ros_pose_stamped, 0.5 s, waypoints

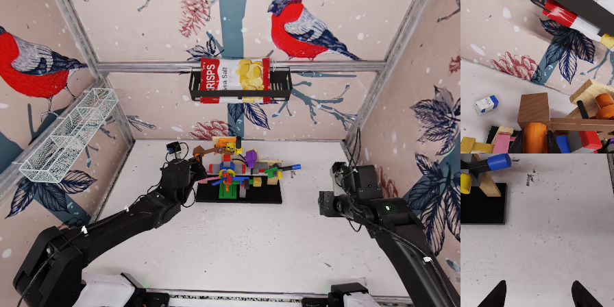R 249 -287 214, 60 0 -80, 0 -100 0, 59. L 395 139 243, 97 -13 -22, -2 -90 44, 20. Camera -120 -6 802, 70 4 -72, 3 -100 -2
right_pose: {position: {x: 0.2487, y: -0.2873, z: 0.2144}, orientation: {x: -0.948, y: 0.002, z: -0.319, w: 0.000}}
right_gripper: {position: 0.0593}
left_pose: {position: {x: 0.3951, y: 0.1387, z: 0.2431}, orientation: {x: 0.770, y: 0.131, z: 0.597, w: 0.184}}
left_gripper: {position: 0.0196}

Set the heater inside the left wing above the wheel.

right_pose: {position: {x: 0.2489, y: -0.2873, z: 0.2141}, orientation: {x: -0.948, y: 0.002, z: -0.319, w: 0.000}}
right_gripper: {position: 0.0600}
left_pose: {position: {x: 0.3963, y: 0.1267, z: 0.2277}, orientation: {x: 0.737, y: 0.209, z: 0.576, w: 0.284}}
left_gripper: {position: 0.0064}
